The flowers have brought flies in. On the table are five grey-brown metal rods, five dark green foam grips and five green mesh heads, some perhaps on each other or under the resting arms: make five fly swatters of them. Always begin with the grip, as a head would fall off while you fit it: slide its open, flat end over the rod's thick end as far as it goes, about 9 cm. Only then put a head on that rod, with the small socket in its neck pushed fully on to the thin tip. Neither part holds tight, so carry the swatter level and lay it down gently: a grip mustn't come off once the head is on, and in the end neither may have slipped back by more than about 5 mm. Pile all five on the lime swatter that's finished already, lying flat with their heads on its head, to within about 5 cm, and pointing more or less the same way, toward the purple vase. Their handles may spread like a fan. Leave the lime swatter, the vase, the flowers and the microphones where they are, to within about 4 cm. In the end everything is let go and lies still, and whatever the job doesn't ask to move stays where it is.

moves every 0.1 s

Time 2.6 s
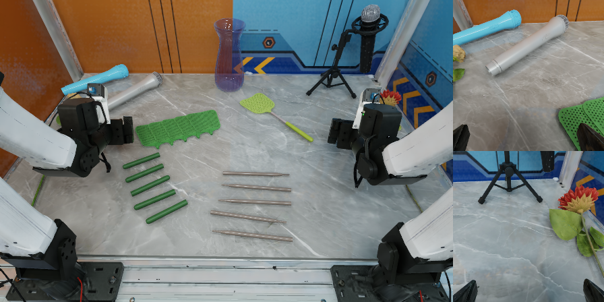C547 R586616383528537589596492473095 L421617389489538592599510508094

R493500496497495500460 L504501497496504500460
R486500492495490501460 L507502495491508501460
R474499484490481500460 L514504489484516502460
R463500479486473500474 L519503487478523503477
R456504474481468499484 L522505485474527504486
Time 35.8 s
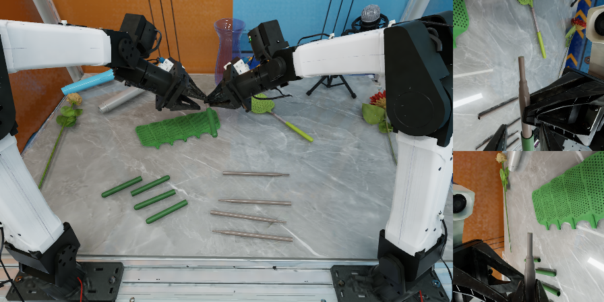C547 R487598383414551507552586504009 L484594382579559516559420507029

R501496506503501501492 L449454478498503498500
R509492518506505501492 L465472470499510503500
R514492519507506502492 L487495468500517508500
R519492515506505503492 L508519470503526514500
R521492508506503504492 L513532477506529519500
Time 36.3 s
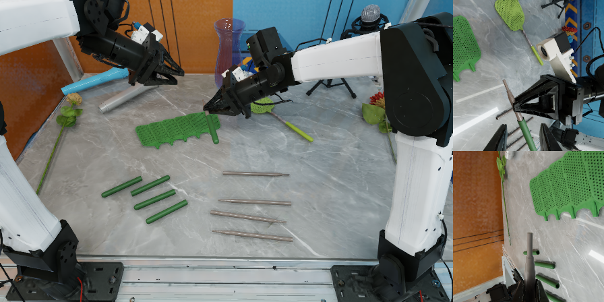C547 R487600381414551504551586503009 L473581386577560522563423488029

R523486505506502505492 L510539483509530522500
R522478504508502507492 L507539485511531523500
R522472504510501508492 L506537485512533524500
R521470503510501508492 L505535485512534524500
R521473503510501508492 L505536483510535524500
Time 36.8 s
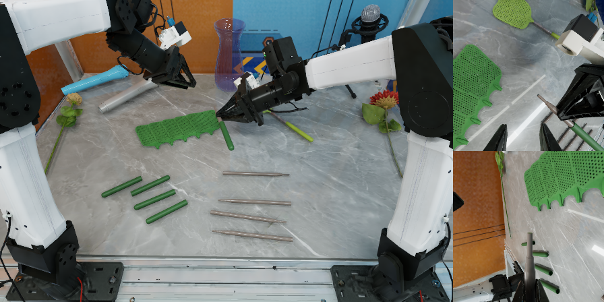C547 R496603377412547501547588500009 L478591392564575518568455443029

R521476502509501508492 L503537481509536525500
R522478502508501507492 L502538480507537525500
R522477502508501507492 L501538479506538525500
R522477501509500507492 L500537477505539525500
R522477500509500507492 L500537476504539525500
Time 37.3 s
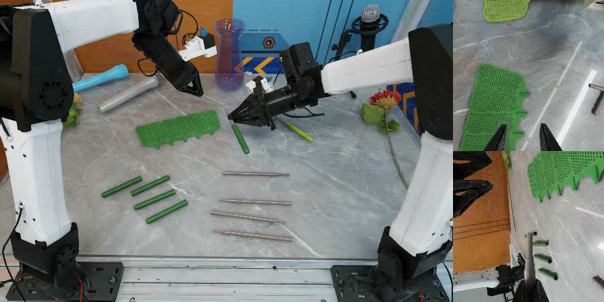C547 R503602374409541499541591500009 L482600396548586516545491411029

R522479499508500507492 L499536475502540525500
R522480499508500507492 L499535475501540525500
R522481498507500506492 L497535474500541525500
R522482498507500506492 L496535472498541526500
R522482497507500506492 L496535471497542526500
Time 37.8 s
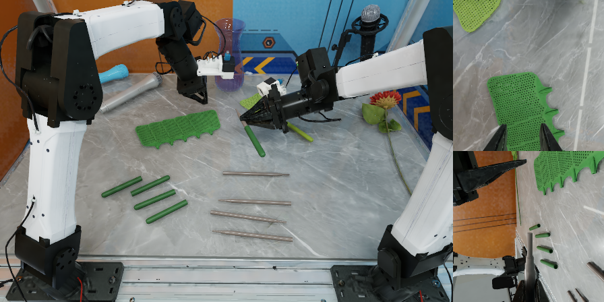C547 R510601371406534498534594501009 L485608400532593517501518402029

R523484495506500505492 L495534471496542526500
R523485494505500505492 L494534470494543527500
R523486494505500505492 L493533469493543527500
R523487493504500505492 L493533469492543527500
R523488492504500505492 L491533467491543528500
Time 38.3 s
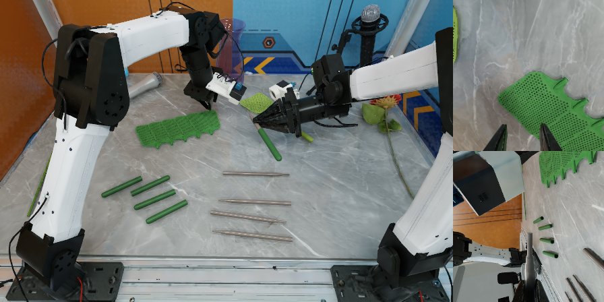C547 R517600368404528496528596501009 L489615403515597520450525417029

R521487492504499504492 L490531467489540527500
R520488492504499504492 L489529467488538527500
R517488494504499503492 L488526466487532524500
R514487497504500503492 L486523464485526521500
R510487500505501502492 L485519463484518517500
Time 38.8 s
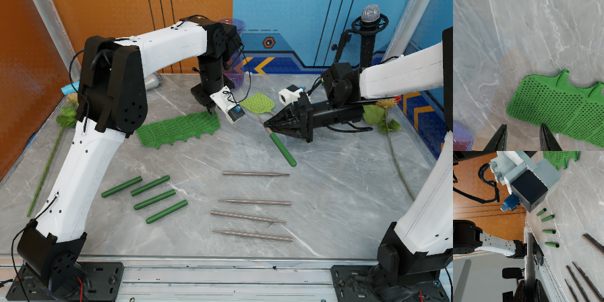C547 R522600364403524494524597501009 L491620404502597523421516441029

R507488503505501501492 L484516465484511513500
R506489505505501500492 L484515464483506511500
R506490505504502500492 L485515463483504510500
R505490507504502500492 L486516463483503509500
R505490507504502500492 L486516463483503509500
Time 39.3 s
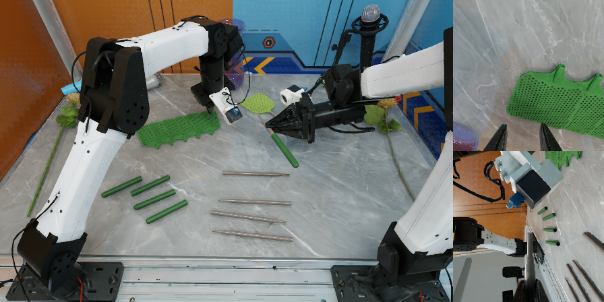C547 R523599364403523494523597502009 L490620404499597523416512447029

R504490506504502500492 L486516464483502508500
R503492504503501500492 L487515467484502508500
R501494502 L487512472486501506500
R500497501 L489508477489500505500
L491503483492500504500
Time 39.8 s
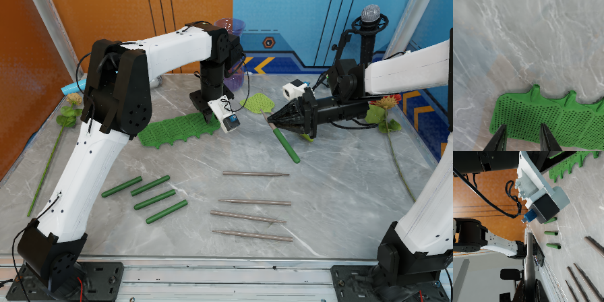C547 R524597365403523496523597505009 L488624398494599514414502448029

L494500488495500502500
L496498493497500501500
L498498497
L500496500
L500496502
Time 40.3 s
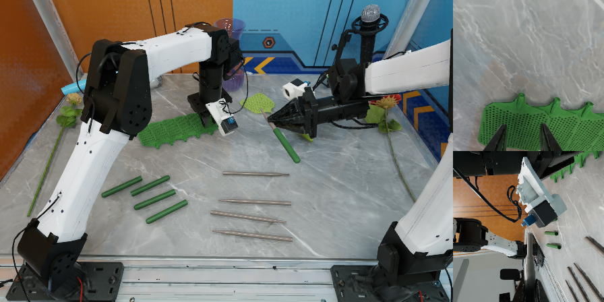C547 R524597365403523496523597505009 L486625395492599508414497448029

L501496503
L501496503
L501496503
L501496503
L501496503
L502496502
L501497502
L501497502
L501497502
L503504501497500497500
L505511500492500494500
L505523498490500493500
L500539495487500495500
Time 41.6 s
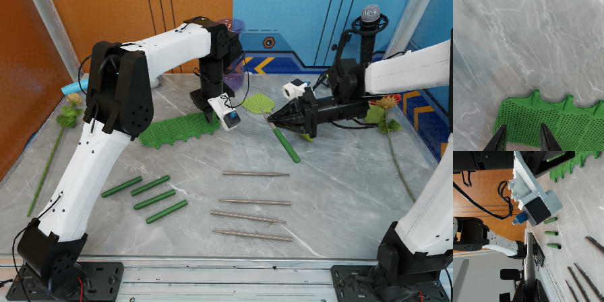C547 R524597365403523496523597505009 L490623396499600508414503449029

L496542492488500499500
L497537493491500500500
L498527494494500501500
L498521495496500501500
L497518496496500501500
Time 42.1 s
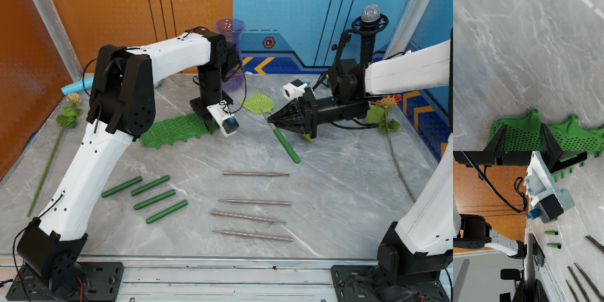C547 R524597365403523496523597505009 L489630396501600502414501449029

L497518495496500501500
L497516495496500501500
L496516495496499501500
L497513496496499501500
L497510498
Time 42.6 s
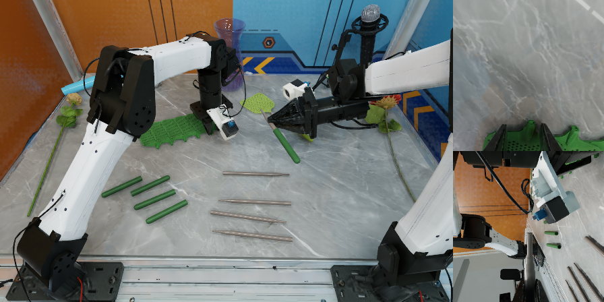C547 R524597365403523496523597505009 L489632394500600500414500450029

L498507499
L498502500
hold
hold
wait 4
L499499501500500501495
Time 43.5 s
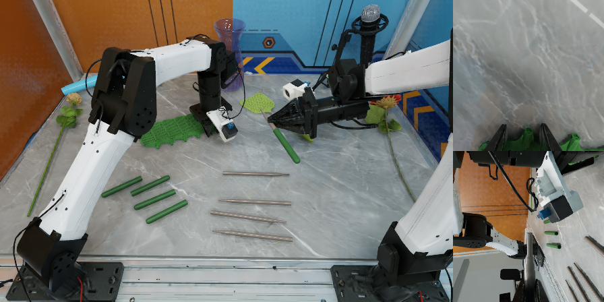C547 R524597365403523496523597505009 L489634394500600498414499449029

L499500501501500501495
L500500501501500501492
L499501500500500501492
L499501500501501501492
L499501500500501501492
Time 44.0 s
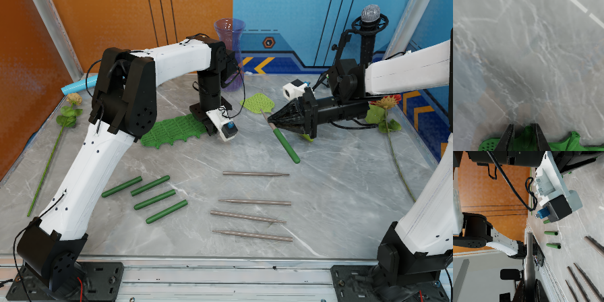C547 R524597365403523496523597505009 L489634394500600498414499449015

L500501500501500501493
L499501500501500501494
L499501500500500500495
L500501500500500500495
L500501500500500500495
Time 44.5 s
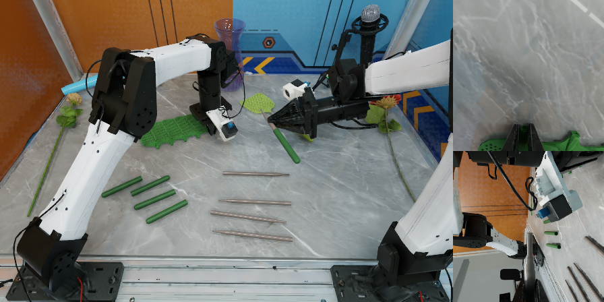C547 R524597365403523496523597505009 L488634395500600498414499449008

L500501500500500500495
L500501500500500500506
hold
hold
hold
R498500498 L501488501
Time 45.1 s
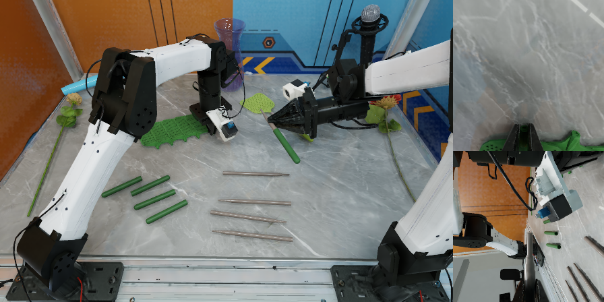C547 R524597365403523496523597505009 L488634395500600498414499449008

R495500495500498500492 L501475502
R490499491500496500492 L510459508504498489500
R486497488501494500492 L518449512507496478500
R483497485501493500492 L521452511509495468500
R483497484501493500492 L527447516514495459500
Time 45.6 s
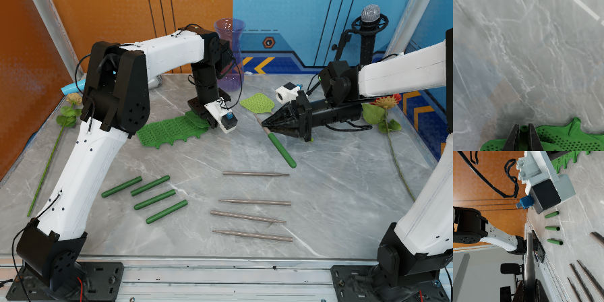C547 R521598362403523491523597505009 L490628396510600499416508447008

R484497484501493500492 L530441516519497454500
R484498484501493500492 L535438517523499450500
R485499485501493500492 L532436509525503450500
R485499484501493500492 L528432501526506449500
R484498484501493500492 L520428488528510450500
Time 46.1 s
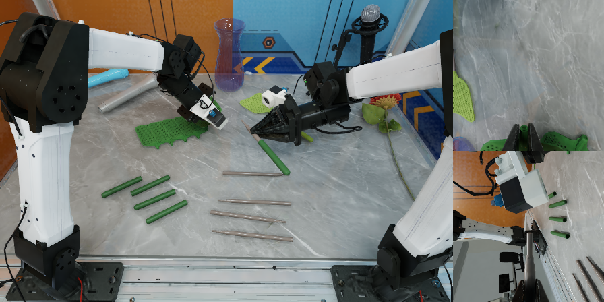C547 R513597356405523481522597508009 L492619390557581514435555447008

R484498484501493500492 L514423477530512451500
R485498485501493500492 L509424466531515454500
R486498487501494500492 L507426459532516458500
R489498490501495500492 L514436464528515466500
R491498493501496500492 L520445470524513474500
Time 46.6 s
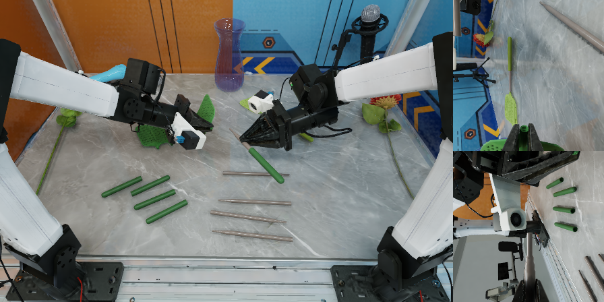C547 R508597350407524473522597510009 L490608372586546521461587469008

R495498497 L523452481519510482500
R497498499 L523460483514507487500
R498497501 L520464486511505490500
R498498501 L516469488509503492500
R498497501 L511473494507501493500
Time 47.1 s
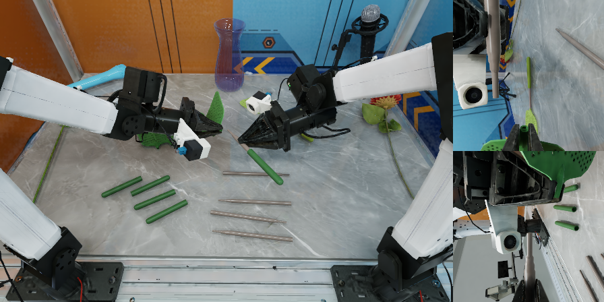C547 R507598350407524472522597510009 L496603365592536518468592479008

R498497501 L507475499507500494500
R499497501 L505476503506500495500
R499497501 L504476504506500495500
R499498501 L504477503506500496500
L504477503506500496500
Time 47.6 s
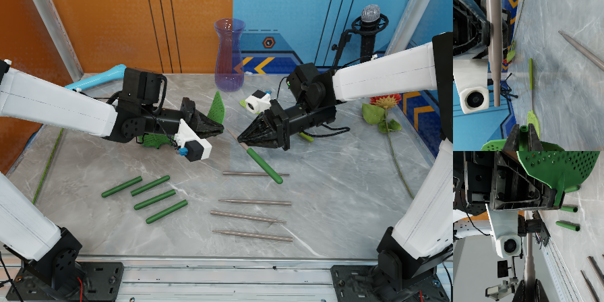C547 R507597350407524471522597510009 L497602364592534519469593480008

L504479503506501496500
L504484503505501497500
L503490503503500498500
L502493502
L501495501
